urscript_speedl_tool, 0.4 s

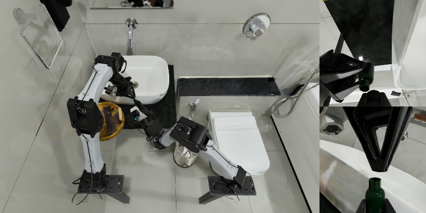R -124 767 530, -44 -23 87, 86 -41 32, 22. L -146 716 547, 42 91 -1, 13 -5 99, 17. Camera 905, -1 83 56, 100 1 0

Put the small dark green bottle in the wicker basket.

speedl(in_tool([-0.003, 0.000, 0.001, 0.00, 0.00, 0.00]), a=5) # right
rq_move(226) # right
speedl(in_tool([0.017, 0.004, 0.001, -0.01, 0.00, -0.06]), a=5) # left
rq_move(249) # left
